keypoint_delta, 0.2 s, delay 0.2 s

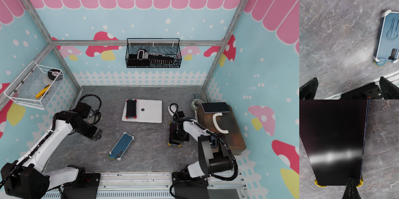R 195 858 334, -1 100 -3, 99 1 -13, 0. L -330 739 331, 7 99 14, 91 -1 -42, 100. Camera 896, 0 78 63, 100 -1 0

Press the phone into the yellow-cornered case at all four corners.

R499517496501500502501500502 L500500500496500502504501498
